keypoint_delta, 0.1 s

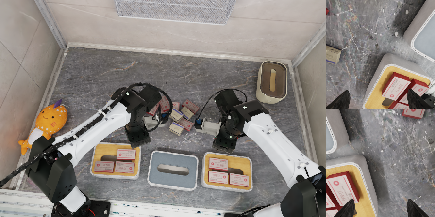R 225 791 274, -4 100 3, 34 -1 94, 70. L -77 780 287, -2 100 1, 37 2 -93, 75. Camera 917, 2 89 45, 100 -2 0

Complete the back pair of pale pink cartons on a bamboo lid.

R500508573467499514512500501 L525511555557497530472504477
